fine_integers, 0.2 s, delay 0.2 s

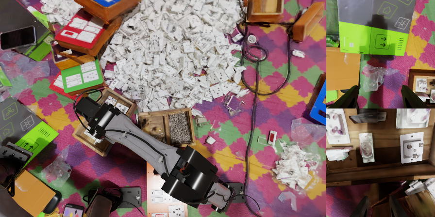R 257 170 84, 8 10 -99, 80 -60 0, 32. L 150 448 202, 21 36 -91, 86 -51 0, 65. Camera 149 7 769, 25 -1 -97, -4 -100 0
25652,16997,8429,-27592,-13760,-1713,3208,15033,44754,20176,-25005,-14302,-5344,6517

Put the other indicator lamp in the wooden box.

25592,10969,11237,-28455,-11344,-2471,3152,15020,44759,20191,-24999,-14304,-5340,6460
